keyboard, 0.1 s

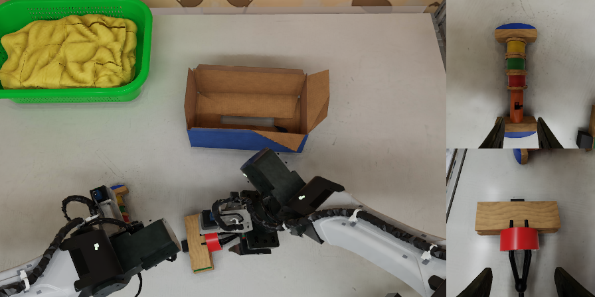R 11 778 164, -56 82 -7, -15 -1 99, 67. L -190 775 150, -13 89 43, 93 -4 37, 36. Camera 834, -1 92 40, 100 1 0

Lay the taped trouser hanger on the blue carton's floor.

-
